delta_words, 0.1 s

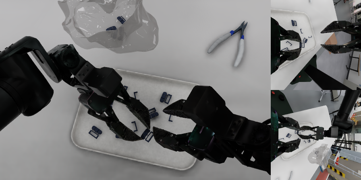R 4 703 216, -63 66 40, 52 -2 85, 37. L -42 804 223, 60 68 -43, -58 1 -81, 27. Camera 852, -7 92 37, 100 7 0

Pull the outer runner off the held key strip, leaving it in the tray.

R right 3 down 31 near 17 tipnear 1 tipright 1 open 1 L left 1 up 1 tipnear 1 ccw 2 tipright 1 close 11
